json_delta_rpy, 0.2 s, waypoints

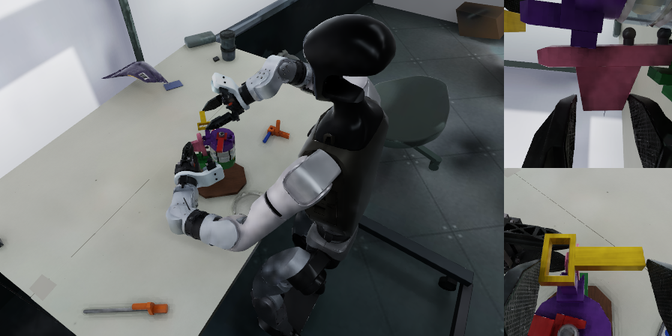R 334 18 242, 63 60 -49, 69 -73 0, 64. L 351 75 163, 56 -83 0, -8 -6 -99, 32. Camera -109 506 825, 34 -54 -77, -84 -53 0

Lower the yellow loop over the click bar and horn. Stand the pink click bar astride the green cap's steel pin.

{"right": {"position": {"x": 1.1, "y": -1.8, "z": -3.9}, "rotation": {"roll": -0.1, "pitch": 0.0, "yaw": 0.0}, "grip": 0.61}, "left": {"position": {"x": -3.1, "y": -2.8, "z": 1.5}, "rotation": {"roll": 4.2, "pitch": -3.7, "yaw": 0.1}, "grip": 0.24}}
